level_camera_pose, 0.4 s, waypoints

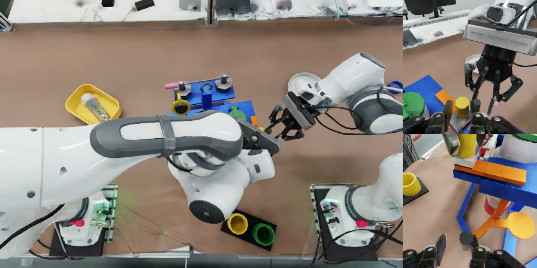R 235 728 254, -56 77 -30, -48 -1 87, 36. L 164 625 221, 47 57 68, 82 0 -57, 25. Camera 934, -2 94 33, 100 2 0
R559682313444577470452499587036 L541656305547557568582500443025

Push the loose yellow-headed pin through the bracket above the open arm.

R566672320444577470452500588036 L541657305547557568582500443036
